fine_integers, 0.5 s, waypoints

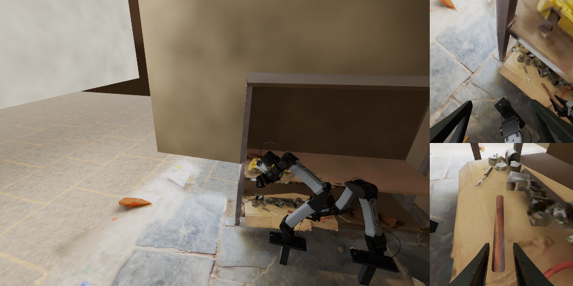R 288 87 154, 14 82 -56, 99 -16 0, 39. L 90 393 496, 32 39 -86, 76 -65 -2, 92. Camera -971 384 1232, 87 25 -42, 28 -96 0
28806,8673,15392,-17824,-15115,-9498,3947,9014,39302,49627,-25680,-11773,-6840,9220

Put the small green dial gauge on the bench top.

28488,8066,18784,-18290,-14782,-9448,4012,9034,39295,49643,-25681,-11766,-6843,9220
